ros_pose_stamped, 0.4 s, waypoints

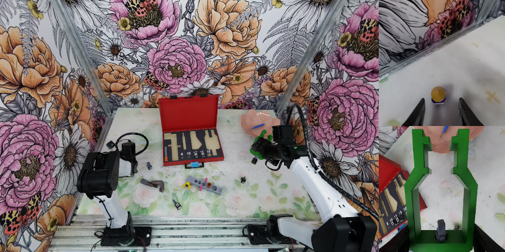R 306 -283 185, 57 8 -82, -44 -81 -39, 76. L 371 434 38, 55 67 -51, 77 -64 0, 43. Camera -137 54 881, 65 -1 -76, -1 -100 1
right_pose: {position: {x: 0.3060, y: -0.2834, z: 0.1850}, orientation: {x: -0.912, y: 0.281, z: -0.271, w: 0.128}}
right_gripper: {position: 0.0761}
left_pose: {position: {x: 0.3709, y: 0.4345, z: 0.0376}, orientation: {x: -0.785, y: -0.370, z: -0.449, w: 0.213}}
left_gripper: {position: 0.0426}

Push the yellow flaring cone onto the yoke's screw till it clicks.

right_pose: {position: {x: 0.3057, y: -0.2834, z: 0.1847}, orientation: {x: -0.912, y: 0.281, z: -0.271, w: 0.128}}
right_gripper: {position: 0.0345}
left_pose: {position: {x: 0.3734, y: 0.4440, z: 0.0206}, orientation: {x: -0.773, y: -0.392, z: -0.444, w: 0.227}}
left_gripper: {position: 0.0430}
